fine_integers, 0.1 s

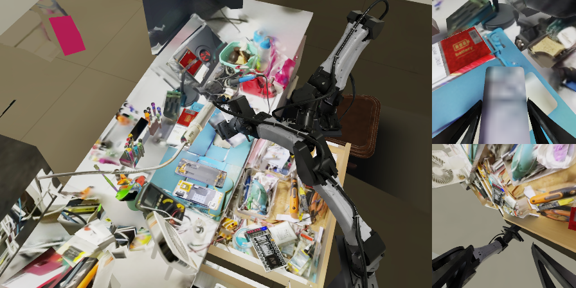R 163 -31 122, 20 81 -55, -60 -34 -72, 90. L 403 -224 24, 42 -55 -72, -79 -61 0, 70. Camera 428 667 1140, 1 -59 -81, -100 -1 0
16259,-3080,12223,-19983,8094,1713,9047,40256,-22411,2391,23708,-11652,9481,6968

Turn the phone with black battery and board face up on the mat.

16274,-3089,12240,-19975,8085,1709,9180,40110,-22151,5800,23531,-11467,9820,5884
